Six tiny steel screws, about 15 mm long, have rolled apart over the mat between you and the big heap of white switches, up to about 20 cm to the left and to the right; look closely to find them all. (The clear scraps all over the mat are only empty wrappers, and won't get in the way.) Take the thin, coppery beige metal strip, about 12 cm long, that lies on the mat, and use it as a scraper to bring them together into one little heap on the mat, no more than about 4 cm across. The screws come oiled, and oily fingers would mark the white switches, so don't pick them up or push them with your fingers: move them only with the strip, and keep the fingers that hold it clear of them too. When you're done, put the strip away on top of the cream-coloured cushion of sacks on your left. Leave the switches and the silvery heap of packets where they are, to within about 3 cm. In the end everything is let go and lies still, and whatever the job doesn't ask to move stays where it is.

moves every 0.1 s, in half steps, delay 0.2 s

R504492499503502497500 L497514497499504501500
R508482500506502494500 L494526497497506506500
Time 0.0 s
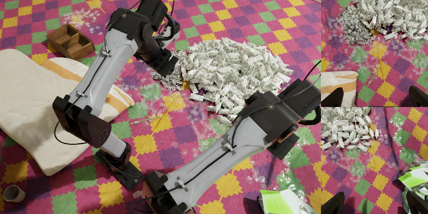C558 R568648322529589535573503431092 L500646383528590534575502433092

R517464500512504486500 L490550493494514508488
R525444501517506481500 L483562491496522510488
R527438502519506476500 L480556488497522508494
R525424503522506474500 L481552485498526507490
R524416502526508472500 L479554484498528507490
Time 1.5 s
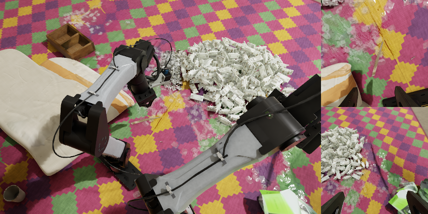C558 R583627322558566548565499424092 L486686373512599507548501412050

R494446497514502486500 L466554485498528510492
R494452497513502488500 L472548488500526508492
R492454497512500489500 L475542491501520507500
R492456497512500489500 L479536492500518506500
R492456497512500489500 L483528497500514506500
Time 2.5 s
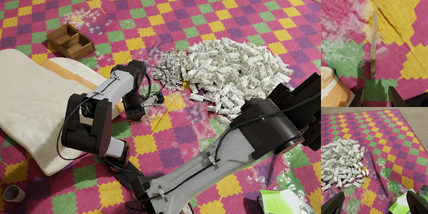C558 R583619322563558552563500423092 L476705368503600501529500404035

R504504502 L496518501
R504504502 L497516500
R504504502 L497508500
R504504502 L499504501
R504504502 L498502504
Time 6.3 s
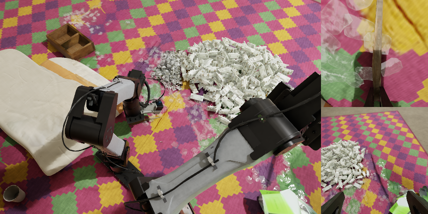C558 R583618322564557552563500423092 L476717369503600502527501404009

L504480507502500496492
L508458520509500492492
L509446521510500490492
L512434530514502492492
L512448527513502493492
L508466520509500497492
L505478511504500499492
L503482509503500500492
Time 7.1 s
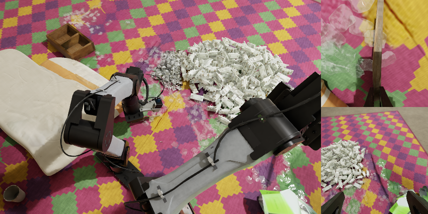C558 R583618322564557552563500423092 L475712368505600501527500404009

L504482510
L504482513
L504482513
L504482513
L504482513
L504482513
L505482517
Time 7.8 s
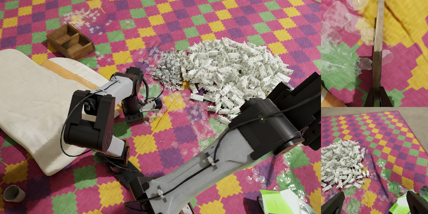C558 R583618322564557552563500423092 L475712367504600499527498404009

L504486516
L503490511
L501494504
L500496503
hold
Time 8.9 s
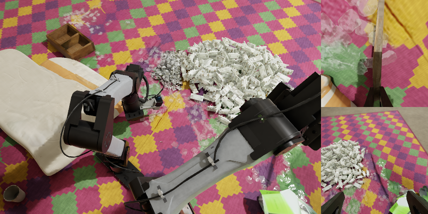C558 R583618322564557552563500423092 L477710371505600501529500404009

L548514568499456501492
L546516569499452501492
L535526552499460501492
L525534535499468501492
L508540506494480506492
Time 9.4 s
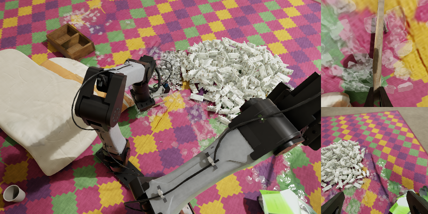C558 R583618322564557552563500423092 L485712383504600502547500412009

L500542492491488508492
L500530483493494507492
L502520476497496506492
L511516462
L518516447
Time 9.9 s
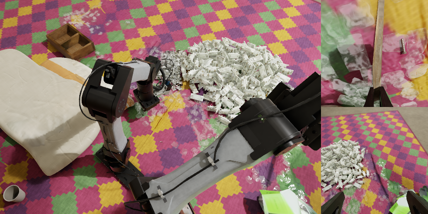C558 R583618322564557552563500423092 L487716385501600501556500417009

L523516431
L527516427
L527516424497496503492
L529516426497494503492
L527516427498492504492
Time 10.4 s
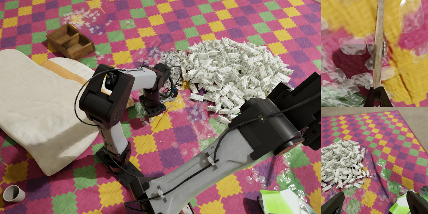C558 R583618322564557552563500423092 L494716374501600501554500416009

L527514427498492504492
L524514427498492504492
L522514430498490504492
L519516433498490504492
L517516437498490504492
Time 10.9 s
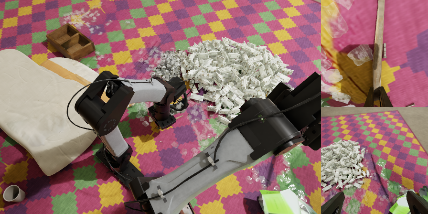C558 R583618322564557552563500423092 L504716361501600502553501415009

L517514445500490506492
L517514451500490506492
L515514458500490506492
L514512465500490506492
L512512472500492506492
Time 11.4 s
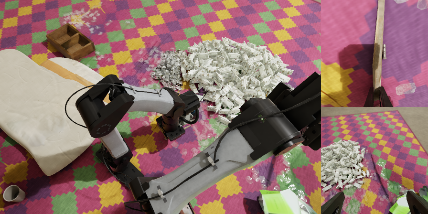C558 R583618322564557552563500423092 L510716351501600501553501416009

L512512475500494506492
L510512479500494506492
L508512482500496506492
L502512487500496506492
L497512491
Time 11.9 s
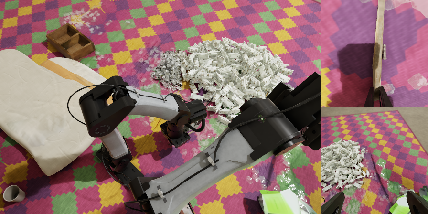C558 R583618322564557552563500423092 L514716346500600501556501417009

L486510500501492501492
L476508506504488499492
L486486508506476497492
L496466507506466497492
L498468507504466499492
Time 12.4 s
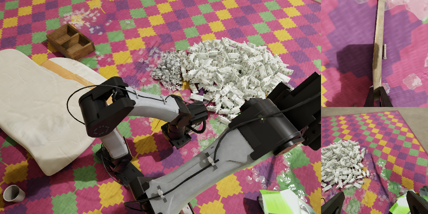C558 R583618322564557552563500423092 L514715345502600502558501419009

L507470510504472496492
L503484509503482497492
L498494507501488499492
L498498504503494500492
L498500504
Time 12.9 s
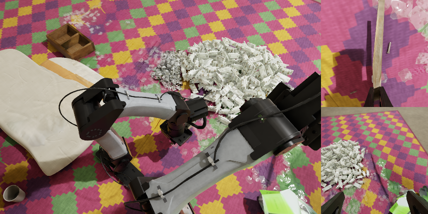C558 R583618322564557552563500423092 L514710345503600504570501429009

L498500504
L497500506
L498500504
hold
hold
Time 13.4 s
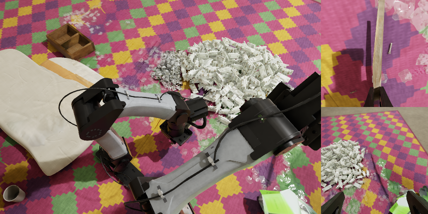C558 R583618322564557552563500423092 L514710346503600504571501430009

hold
hold
hold
L513508485496500504492
L528516471493500510492
L551516457493502510492
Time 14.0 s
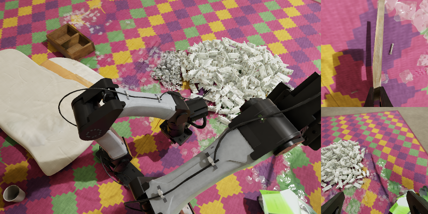C558 R583618322564557552563500423092 L514710346503600505572502430009

L562516449496502507492
L561512451
L562512452
L563512451500496506492
L558512453500498506492
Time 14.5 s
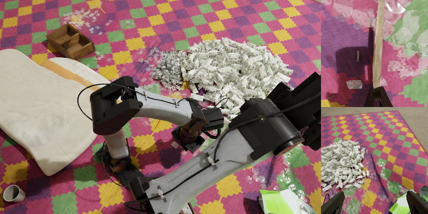C558 R583618322564557552563500423092 L525711338500600504570502428009

L558514453
L558516453500498506492
L555516456500498506492
L556516455501500507492
L559516452501500507492
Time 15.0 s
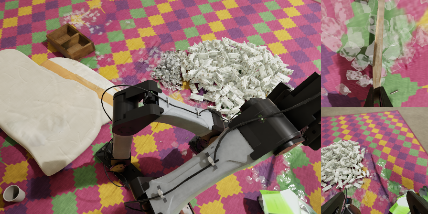C558 R583618322564557552563500423092 L539712329501600504569502428009

L558518453
L558520453
L559520452501500504492
L552522456
L541532464
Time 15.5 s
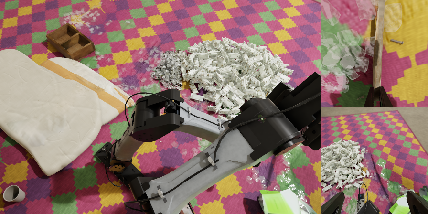C558 R583618322564557552563500423092 L553712320500600504568503427009

L532542473501500504492
L515548483497500508492
L496548493494500511492
L487534504494500508492
L481520509494500506492
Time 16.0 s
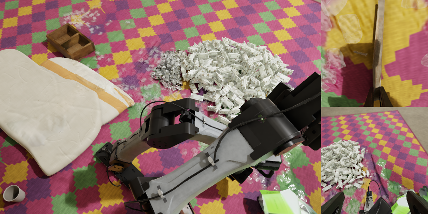C558 R583618322564557552563500423092 L560715315500600504568503427009

L465520525496500507492
L451520538496500507492
L438518554497502508492
L432518559497504508492
L429518562497506508492
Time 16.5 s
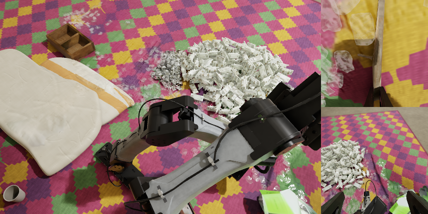C558 R583618322564557552563500423092 L558716318499600502570502428009

L428516560498508507492
L439516547498494507492
L454516533498478507492
L466516522498466504492
L466516516498456504492
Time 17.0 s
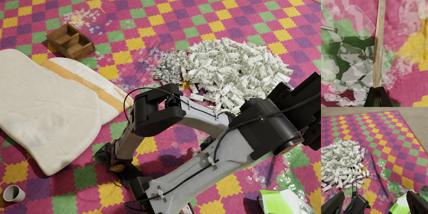C558 R583618322564557552563500423092 L547716331498600501573502432009

L463516516500450506492
L464514515500448506492
L463514513500446506492
L461514515501446504492
L463514513501446504492
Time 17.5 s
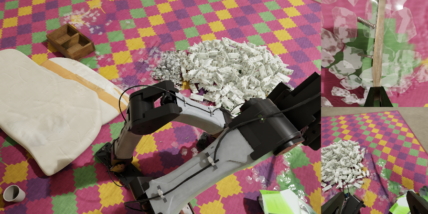C558 R583618322564557552563500423092 L544716333498600501589502455009

L462514512503446506492
L460514510503450506492
L456514509501454504492
L443514510500470506492
L433514511500484506492
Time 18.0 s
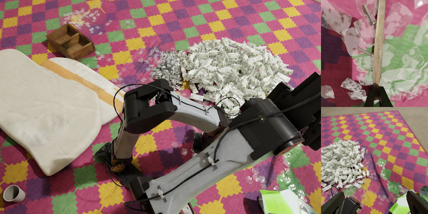C558 R583618322564557552563500423092 L540716335497600501599503484009

L430514511500492506492
L436514508
L443514507
L449514507
L456514506
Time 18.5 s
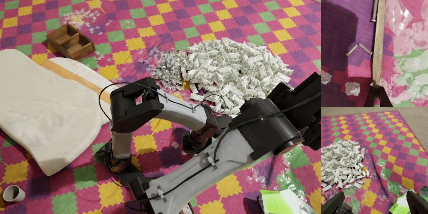C558 R583618322564557552563500423092 L531716336497600501600503492009

L460514505
L469512502498504504492
L472512502498504504492
L492504500504510502492
L507494496508516500492
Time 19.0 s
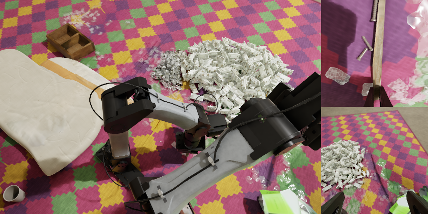C558 R583618322564557552563500423092 L526716337497600501600503493009

L509480497508530500492
L510464499506540497492
L507462502503536497492
L506468500500530497492
L504482499500520500492
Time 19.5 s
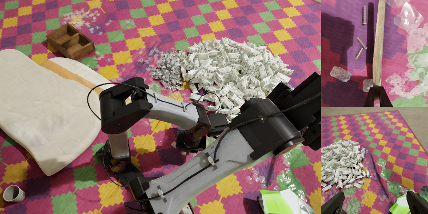C558 R583618322564557552563500423092 L526713337498600504599503483009

L501492499500514500492
L503496497500510500492
L501498499500508500492
L501498499500506500492
hold
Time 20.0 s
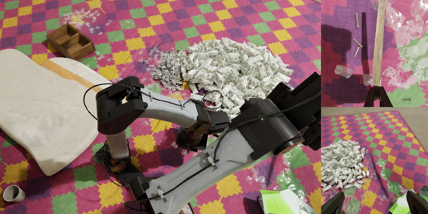C558 R583618322564557552563500423092 L527710338498600504597503475009

hold
hold
hold
hold
L476508495496490504492
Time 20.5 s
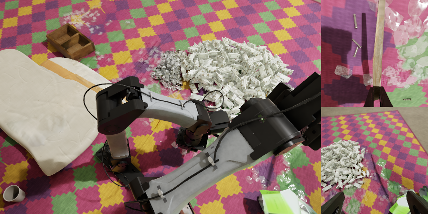C558 R583618322564557552563500423092 L527710338499600504596502473009

L452516490491480508492
L431520483491466508492
L416524472493454510492
L413522472494444508492
L416520472496440507492
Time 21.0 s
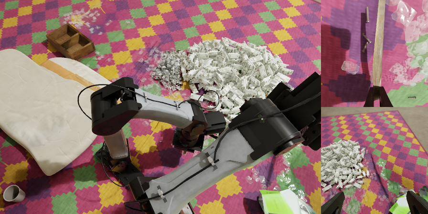C558 R583618322564557552563500423092 L521710336498600503598503481009

L417522474496438507492
L416522472496438507492
L417524474497438508492
L420524474497438508492
L437532480496448507492
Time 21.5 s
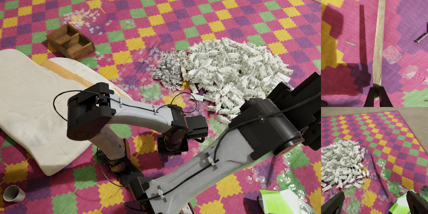C558 R583618322564557552563500423092 L507711333498600502599502515009

L452542485496458504492
L465548489493472507492
L473550492488480508492
L490536496490488507492
L499526499490490507492
